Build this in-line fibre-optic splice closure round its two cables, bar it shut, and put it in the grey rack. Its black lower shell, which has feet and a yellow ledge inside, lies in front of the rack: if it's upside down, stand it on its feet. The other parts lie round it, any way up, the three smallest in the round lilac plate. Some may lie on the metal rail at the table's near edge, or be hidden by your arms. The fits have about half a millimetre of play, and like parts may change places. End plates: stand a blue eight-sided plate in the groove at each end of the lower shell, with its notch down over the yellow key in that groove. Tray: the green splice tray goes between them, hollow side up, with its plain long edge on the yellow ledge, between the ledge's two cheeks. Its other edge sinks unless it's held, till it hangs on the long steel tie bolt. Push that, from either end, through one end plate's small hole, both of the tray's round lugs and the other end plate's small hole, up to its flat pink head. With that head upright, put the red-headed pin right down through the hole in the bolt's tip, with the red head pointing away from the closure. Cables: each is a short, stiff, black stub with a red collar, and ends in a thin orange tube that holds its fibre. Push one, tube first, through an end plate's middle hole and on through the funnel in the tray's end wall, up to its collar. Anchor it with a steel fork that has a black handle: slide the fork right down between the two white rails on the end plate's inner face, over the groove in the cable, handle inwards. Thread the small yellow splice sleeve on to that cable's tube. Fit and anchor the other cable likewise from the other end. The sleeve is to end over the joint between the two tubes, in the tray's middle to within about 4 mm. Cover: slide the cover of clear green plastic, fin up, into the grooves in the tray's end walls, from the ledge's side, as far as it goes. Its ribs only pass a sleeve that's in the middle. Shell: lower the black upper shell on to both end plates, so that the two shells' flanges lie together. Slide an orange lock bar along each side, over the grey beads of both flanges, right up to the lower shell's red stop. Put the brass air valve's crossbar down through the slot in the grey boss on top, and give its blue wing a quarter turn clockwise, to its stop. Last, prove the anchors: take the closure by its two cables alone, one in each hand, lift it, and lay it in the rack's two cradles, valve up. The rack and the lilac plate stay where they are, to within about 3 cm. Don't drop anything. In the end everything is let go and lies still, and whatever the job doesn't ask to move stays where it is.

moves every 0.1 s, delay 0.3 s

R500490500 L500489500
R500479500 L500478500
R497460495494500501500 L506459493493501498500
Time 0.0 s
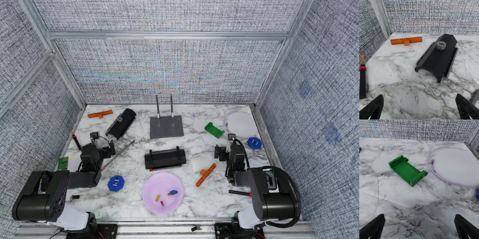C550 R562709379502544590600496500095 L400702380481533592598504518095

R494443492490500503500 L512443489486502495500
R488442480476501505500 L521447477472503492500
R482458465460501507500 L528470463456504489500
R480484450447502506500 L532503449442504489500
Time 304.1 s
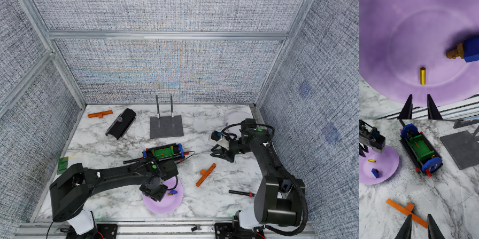C550 R536685354426565518524500597022 L473715315497600496589501455018

L504498501
L504498501
L504498501
L503498501
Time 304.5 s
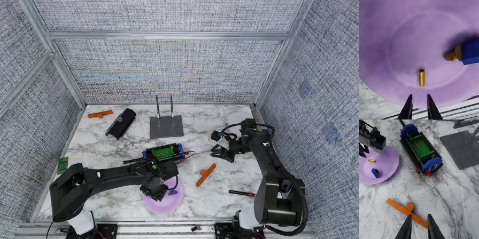C550 R536685354426565518524500597022 L474715315498600496590500455018

L504498501
L504498501
L504498501
L504498501
L504497502
L504497502
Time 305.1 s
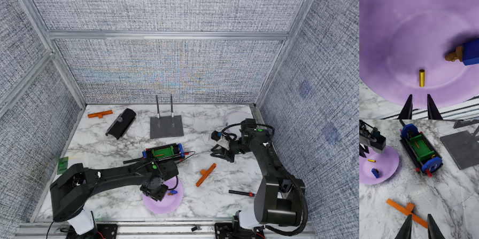C550 R536685354426565518524500597022 L474715315498600496590501456018

L503497502
L502497501
L502497501
L502502501501500500507
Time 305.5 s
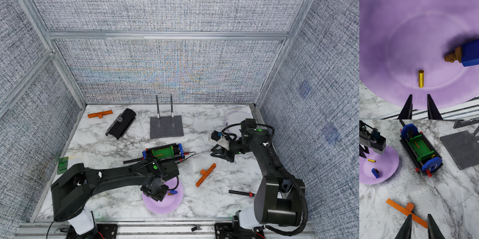C550 R536685354426565518524500597022 L474715315497600497590501456018

L502508500501500500507
L502513500
L501518499
L499519499
L500518500
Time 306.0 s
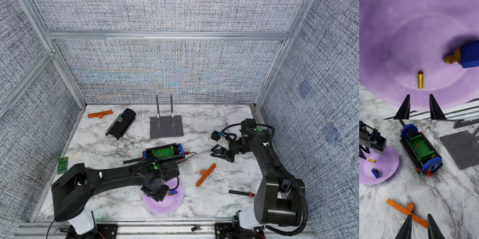C550 R536685354426565518524500597022 L475716315498600498590501456025

L501514500
L502511500
L501508500
L500505500
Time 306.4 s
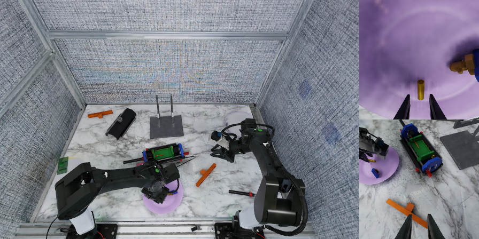C550 R536685354426565518524500597022 L475721315497600497590502456025

L499503500
L498503500
L498503499
L498503499
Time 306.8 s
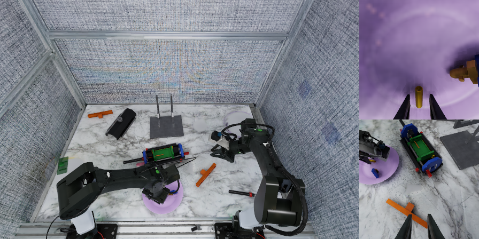C550 R536685354426565518524500597022 L475723315498600498590501456025

L497503499
L497503499
L497503499
L497503499
L497503499
L498502499
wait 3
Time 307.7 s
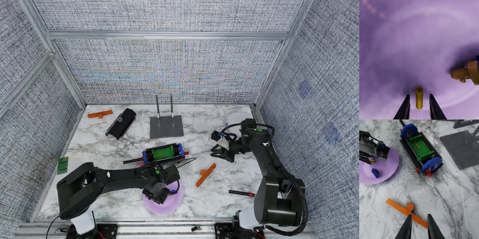C550 R536685354426565518524500597022 L475724315498600498590501456025

L499500500500500500475
L500500500500500500475
L500500499499500500491
L500500499499500500493
L500500499499500500493
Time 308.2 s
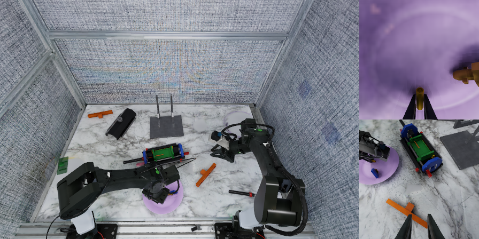C550 R536685354426565518524500597022 L475724315497600498590502457009

L500500499499500500493
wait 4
L500490499
L500480500
L501465511500505500493
L505453523501510498493
L508448541502521497493
L505450554501530498493
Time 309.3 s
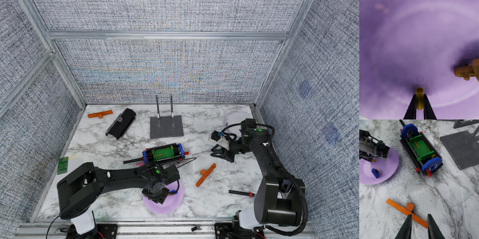C550 R536685354426565518524500597022 L475722315496600497590503456008

L503460561501539500493
L502469563501545502493
L502477562501549503493
L503479563501550502493
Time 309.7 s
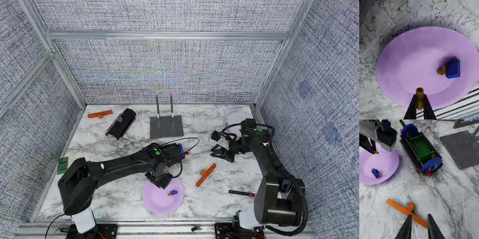C550 R536685354426565518524500597022 L480708326501600500584499446008

L503485560501546502493
L501490555501540502493
L499501543500528503493
L497509534499518503493
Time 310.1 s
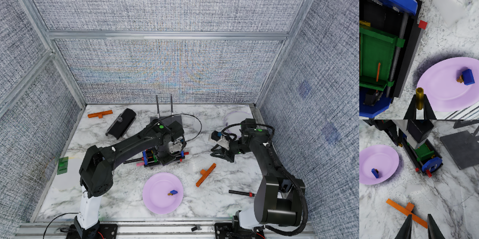C550 R536685354426565518524500597022 L484700352502600501552500415008

L495515518499510503493
L494517508499506502493
L495512502500504500493
L498509503502503499493
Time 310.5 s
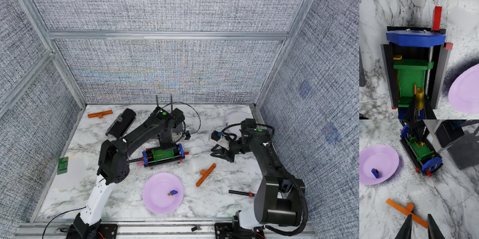C550 R536685354426565518524500597022 L485703368501600502529501404008

L501501506504502497493
L502493508505501496493
L503488509505501496493
L502486508505501496493
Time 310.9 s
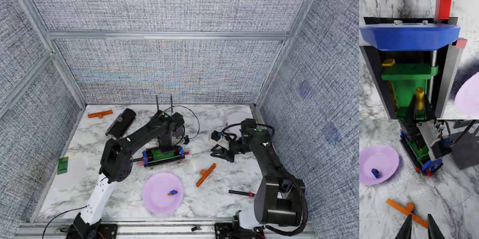C550 R536685354426565518524500597022 L483709367497600497526498403008

L501486507504501497493
L501486507504501497493
L501486506504501497493
L501486506504501497493
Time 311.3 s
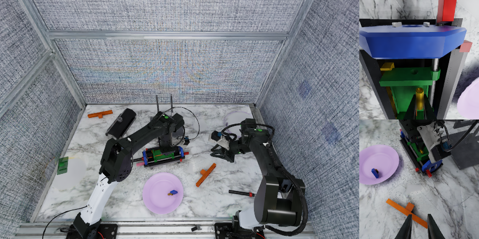C550 R536685354426565518524500597022 L483711367497600497525498403008

L501486507504500497493
L501486506504500497493
L501486506504500497493
L501486506504500497493
L501486506504500497493
L501486506504500497493
L501486506504500497493
L501486506504500497493
L501487505504501497493
L502490504503501498493
L502495502
hold
L500502499
L500503499
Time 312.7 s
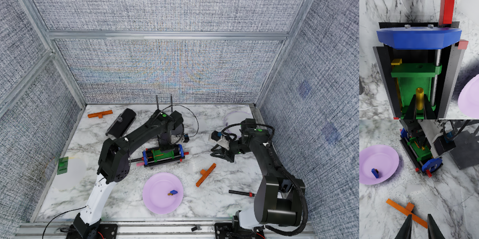C550 R536685354426565518524500597022 L484708369500600501525501403008

L500503499
L500503499
L500503499
L500503499
L500503499
L500503499
L500503499
L500506499
L500509499
L500513499
L499516498
L499516498498499500493
L499515499
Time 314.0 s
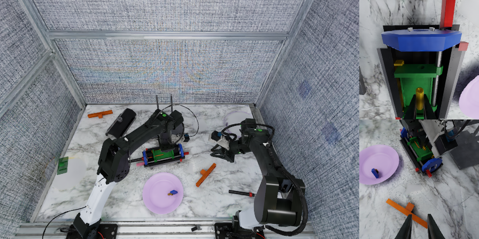C550 R536685354426565518524500597022 L484708369501600502525502403008

L499513499
L499513499
L499509498
L500506498
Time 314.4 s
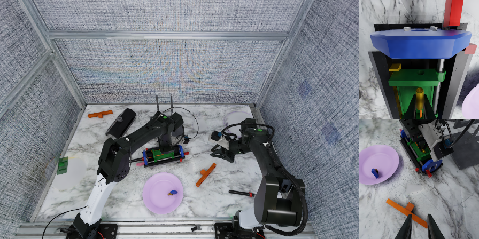C550 R536685354426565518524500597022 L484712369500600501525501403008

L500504498
L499504498
L499504497
L499504497
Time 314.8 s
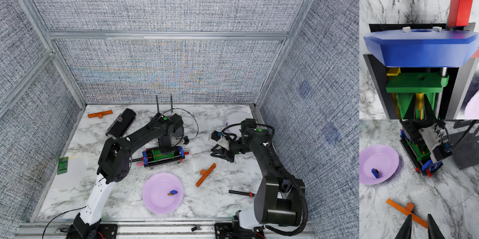C550 R536685354426565518524500597022 L484713369500600502525502403008

L499504497
L499504497
L499504497
L499504497
L499504497
L499504497
L499504497
L499503497
L500502498
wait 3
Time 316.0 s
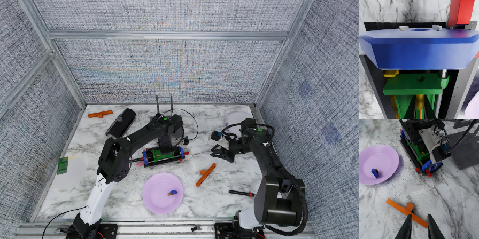C550 R536685354426565518524500597022 L483714369500600501525501403008

L499501499
L497501499
L496500499
L496499499
L496499499
L497499499
L497498500
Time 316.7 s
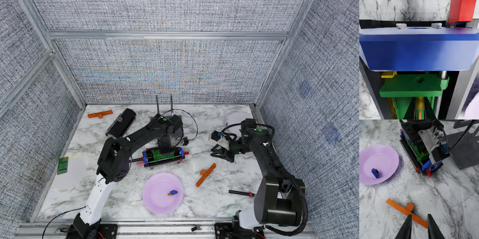C550 R536685354426565518524500597022 L483715369501600500525500403008

L498499499
L498498500
L498498499
L498498499
L498498500
L498498500
L498498499
L498498499
L498498500
L498498500
L498498500
L498498500
L498498500
L498498500
L498497500
L498498500
L498498500
L499498500
L499498499
L500498499
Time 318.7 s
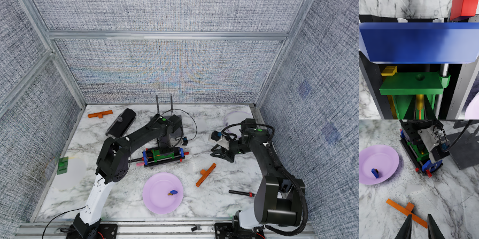C550 R536685354426565518524500597022 L483715369501600500526500403008

L500498499
L500498499
L500498499
L500498499
L500498499
L500497499
L500497499
L500497500
L500497500
L501497501
L501497501
L501497501
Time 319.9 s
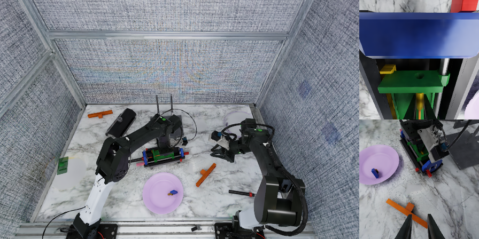C550 R536685354426565518524500597022 L482715368500600499526499403008

L501497502
L501498502
L501498502
L501498501
L501497502
L501497502
L501498502
L502498502
L500498501
L498498501
L496498500
L494498500
L494499501502501499493
L493500501
L494501501
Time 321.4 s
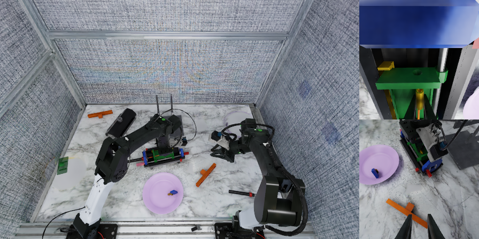C550 R536685354426565518524500597022 L481714368500600499526499403008

L495501501
L498501501
hold
L501500502
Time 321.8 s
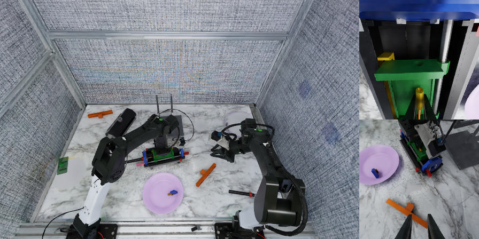C550 R536685354426565518524500597022 L479714367500600500526500403008

L501500502
L501500502
L501501502
L501500502
L501500502
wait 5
R504503496496504499511 L500500501501500499514
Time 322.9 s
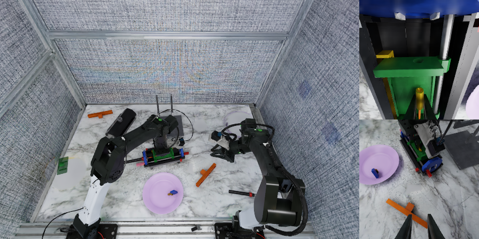C550 R536685354426565518524500597022 L478714367501600500525500403008

R508506493492509498511 L500500501501500499513
R513509488484517497506 L500489500500500500511
R517511485478523495500 L501477501
R520511484472530494500 L494458499497501498500
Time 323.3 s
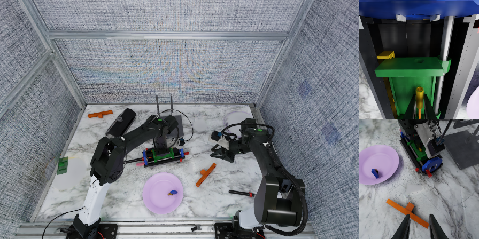C550 R536685354427566518525501597030 L478714367501600501525500403015

R520513483467534493500 L486444495494503496500
R520514485464538492500 L467440486488508487500
R519515489463540491500 L453438478484512479500
R520514490464542490500 L440446471486515467500
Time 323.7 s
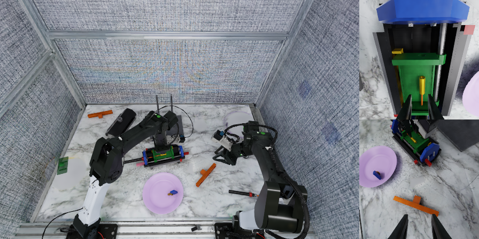C550 R540687351433571520544517588033 L479706369503600503524502403020

R520510491466543489500 L438457467489517459500
R520508491469543488500 L440475464498514454500
R519508491470544488500 L448483471508511451500
R520509490472545487500 L456492478516504457500
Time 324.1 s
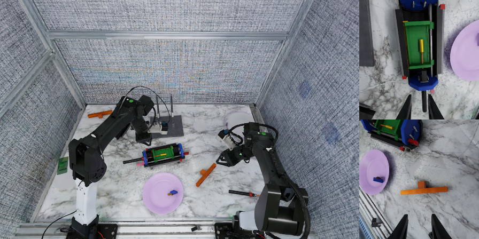C550 R545690347444581516571537560033 L464688368520598496520492402020

R520508490474546486500 L462493489522499463500
R521508490477547484500 L471497496520495474500
R522508491479548483500 L476499499516493481500
R522507491482549482500 L484500501511494488500
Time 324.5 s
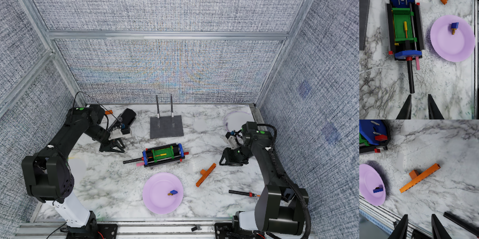C550 R550693344460591510591540509033 L435683355559580497514486402020

R523507491484550481500 L488501501506495491500
R524507490487551480500 L493500502504496493500
R525508488489551479500 L496501502502497494500
R526509486492551478500 L501500501500498494500
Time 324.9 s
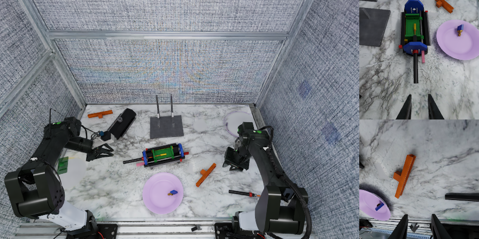C550 R554695341476597504589524461033 L425684353569570515522498403020

R526510483494551477500 L503498502500499494500
R527511481498551476500 L505498502499500494500
R529510481501551475500 L505498501499500494500
R530511480504549476500 L505498501499500494500
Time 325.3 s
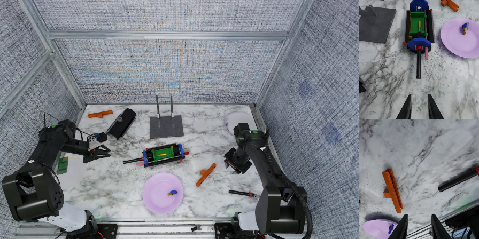C550 R559698338493600499563504423033 L422685353569570519526501403020

R531512481507547476500 L505498501499500494500
R530517476508539478500 L505498501499500494500
R528521472508532481500 L506498501499500494500
R524524479507522486500 L506498501498500494500
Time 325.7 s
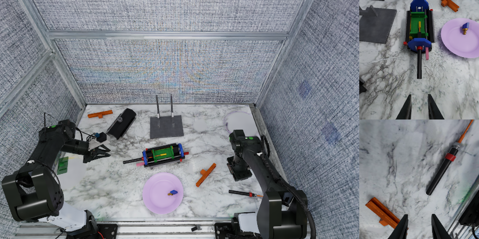C550 R564702331511599495521493403033 L421685353569569519526501403020

R520524490506514489500 L505498501498500494500
R516520501505508491500 L505498501498500494500
R513517505504505492500 L505498501498500494500
R511509506503503493500 L506498501498499494500
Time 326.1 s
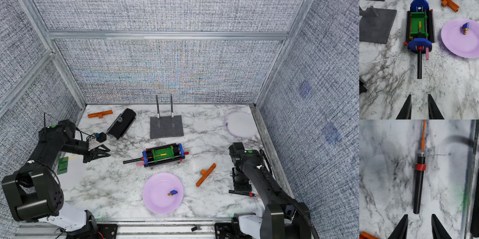C550 R569710322521597493492495400033 L421685353569569520526502403020

R511505504502502493500 L505498501498499494500
R510502502501501493500 L505499501498499495500
R511501500500501493500 L504500500498500496500
R510501498499501494500 L504500500498500496500
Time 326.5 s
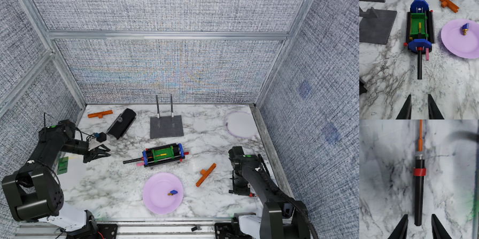C550 R570715322522597495487498401033 L422685353570569520525502403020

R510501498499501494500 L504500500498500496500
R510501498499501494500 L504500500498499496500
R510501498499501494500 L504500500498499496500
R510501497499501494500 L504500500498499496500
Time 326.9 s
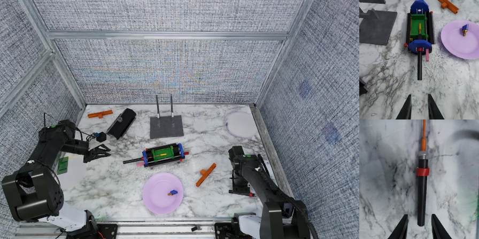C550 R570715323523597497487500401033 L422685353570568520526502403020

R510501497499501494500 L504500500498500496500
R509500497499501494500 L503500501498500496500
R508500498499501495500 L503500500498500497500
R507500498499500495500 L503501500498500497500
R507500498499500495500 L502501500498499497500
R507500498499500496500 L502501500498499497500
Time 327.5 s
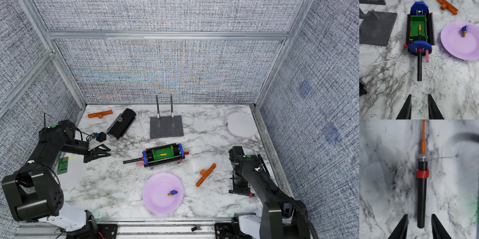C550 R571715323524597496486500401033 L422684353571567520526502403020

R507500498499501496500 L502501500498500497500
R506500498499500496500 L502501501498500497500
R506500498499500496500 L502501501498500497500
R506500498499500496500 L502501500498500498500
R506500498499500496500 L502501500498500498500
R506500498499500496500 L502501501498500498500
R506500498499500496500 L502501501498500498500
R504501498499500497500 L502501500498500498500
R502501499 L502501500498500498500
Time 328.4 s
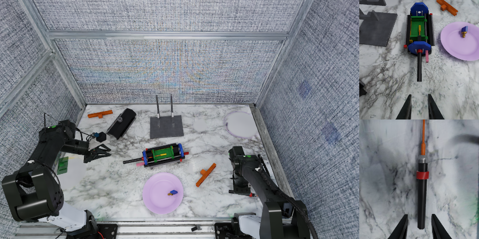C550 R571715323525597496486500401033 L422684353572567520526502403020

L502501501498500498500
L502501500498500498500
L502501500498499498500
L502501501498500498500
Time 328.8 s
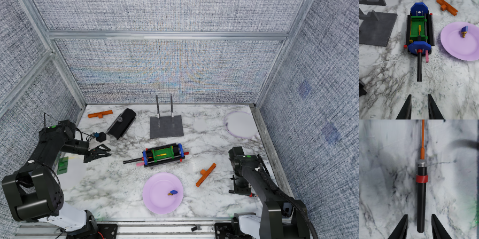C550 R572715322527596496486500401033 L422684353572567520526502403020

R501505499 L502501501498500498500
R501511499 L502501500498500498500
R500515499 L502501500498500498500
R500517501 L502501500498500498500
R500515504 L502501500498500498500
R500514505 L502501500498500498500
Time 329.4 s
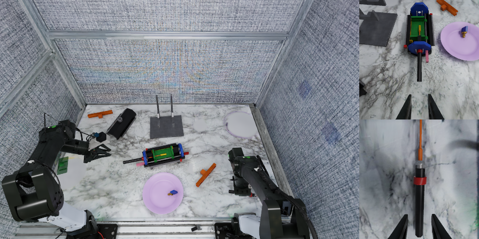C550 R573717321528596494486498401033 L422684353572567520526502403020

R500511506 L502501500498500498500
R499509505 L501501500498500498500
R500505505
R500502504
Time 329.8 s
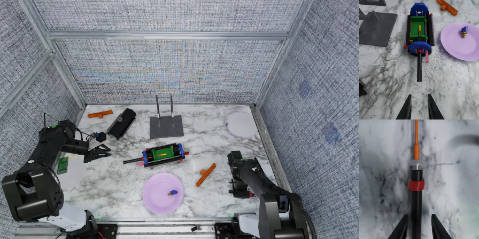C550 R573722321528596494486498401033 L423684353572567520526502403020

R500501503
R499500502
hold
hold
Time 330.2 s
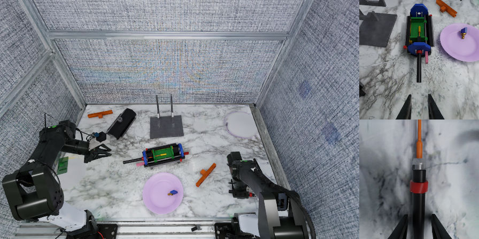C550 R573724321528596495486499401033 L423684353572566520526500403020

hold
hold
R500500501500500499467
R500500501500500499467
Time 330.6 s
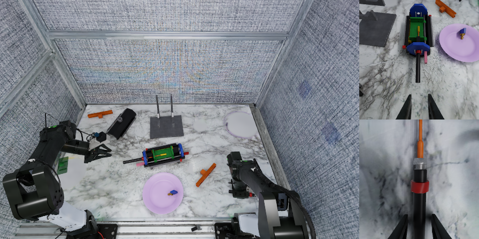C550 R573724322528596495485499401033 L423685353573566519526499403020

R500500501500500500487
R500500501500500500488
R500500501500500500488
R500500501500500500488
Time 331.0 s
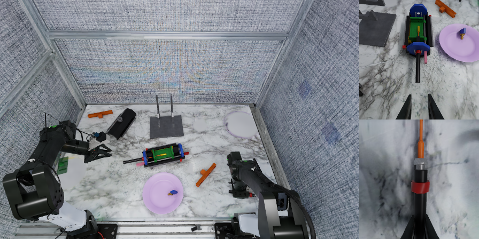C550 R573724322528596495485499401013 L423685353573566519526499403020

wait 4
R500489501
R500478501
R498466510497489502490
R497458518493479505490
R496462527489466508490
R495471530485458510490
R492482525483452512490
R490485521484449513490
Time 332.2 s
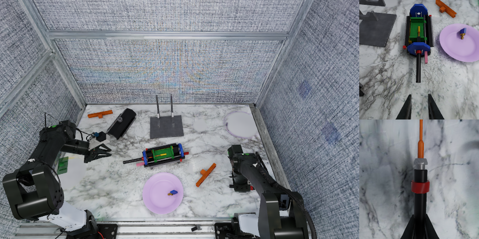C550 R573715328528596497495499400013 L423684353573566519526499403020

R489487517486447514490
R489487516488446514490
R488489516490446515490
R488490517491445515490
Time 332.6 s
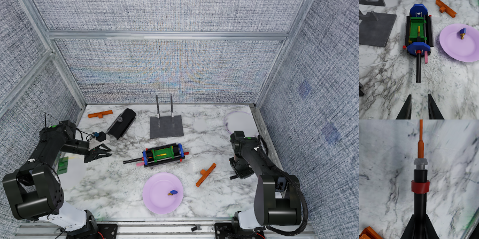C550 R572709338522597494537486408013 L423684353573566519526499403020

R488491517493445515490
R487491517494445515490
R487492515496445515490
R487492514497445515490
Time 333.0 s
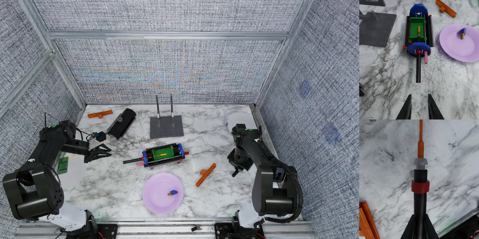C550 R571707344514599492577484439013 L423684353573566519526499403020

R487493516498445515490
R487493520499445515490
R487494524501445516490
R486494525502445516490
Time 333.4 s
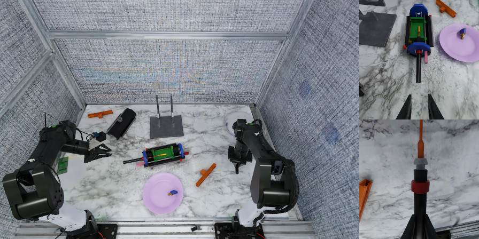C550 R569706350507599492599492485013 L423684353573566519526499403020

R486495525504445516490
R485495525505445516490
R484496525506445516490
R483496526506446516490
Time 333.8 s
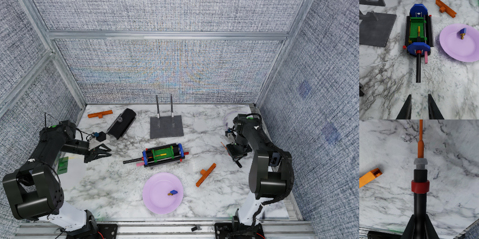C550 R568706356501600492596501529013 L423684353573566519526499403020

R482497526507446516490
R481497526508446516490
R479499526509446516490
R478499526510446516490
